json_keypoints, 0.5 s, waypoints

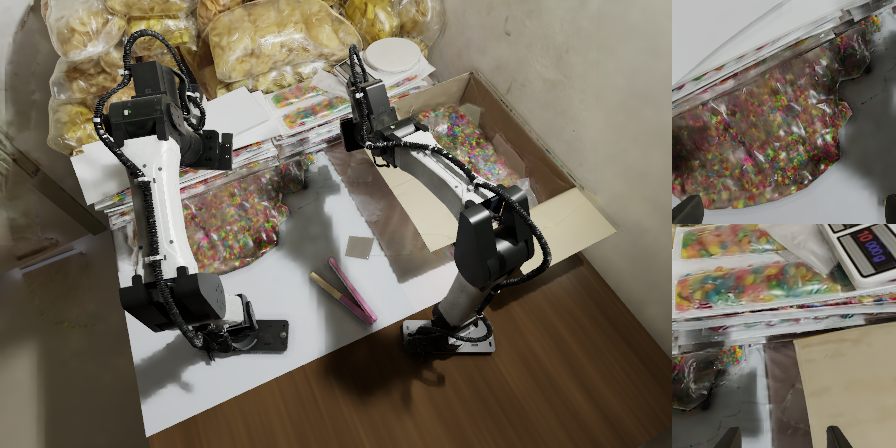R 426 -21 225, 72 24 -65, 32 -95 0, 44. L 274 276 306, 46 0 -89, 0 -100 -1, 94. Camera -198 8 896, 48 2 -88, 1 -100 -1
{"right": {"points": [339.5, -50.8, 303.1, 415.9, 9.1, 225.6, 436.3, -52.0, 225.3]}, "left": {"points": [219.3, 275.2, 412.9, 273.7, 218.6, 305.7, 274.2, 332.6, 306.4]}}

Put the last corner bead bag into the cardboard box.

{"right": {"points": [333.6, 18.8, 211.6, 406.3, 93.5, 144.3, 436.1, 36.8, 143.9]}, "left": {"points": [219.2, 275.2, 413.0, 273.6, 218.6, 305.8, 274.2, 332.6, 306.5]}}
